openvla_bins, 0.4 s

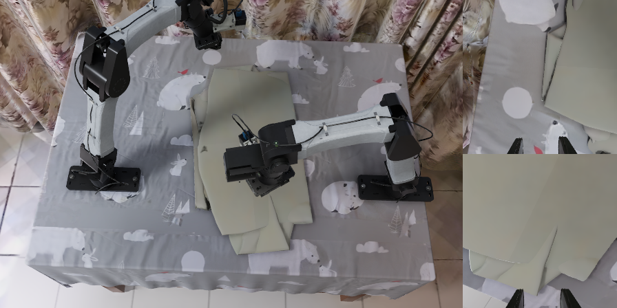R 82 72 1066, -1 33 94, 87 -46 17, 28. L -43 -316 1249, 34 20 92, 19 94 -27, 28. Camera 1151, -1 -43 -91

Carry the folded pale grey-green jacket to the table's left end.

111 160 125 121 126 119 79 150 129 142 128 135 150 77
